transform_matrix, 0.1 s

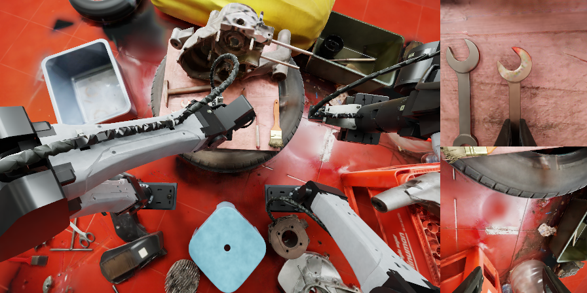R 208 -308 371, 28 -8 -96, 95 -13 28, 59. L 230 21 254, 39 2 -92, -2 -100 -3, 10. Camera 55 0 777, 20 1 -98, 2 -100 -1
right matrix: 0.150 0.950 0.275 0.208 0.988 -0.134 -0.075 -0.308 -0.035 0.283 -0.958 0.371; gripper: 0.059
left matrix: 0.919 -0.021 0.393 0.230 -0.031 -0.999 0.019 0.021 0.392 -0.030 -0.920 0.254; gripper: 0.010

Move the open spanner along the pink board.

right gripper: 0.060
left matrix: 0.918 -0.020 0.397 0.230 -0.024 -1.000 0.006 0.020 0.397 -0.016 -0.918 0.240; gripper: 0.000
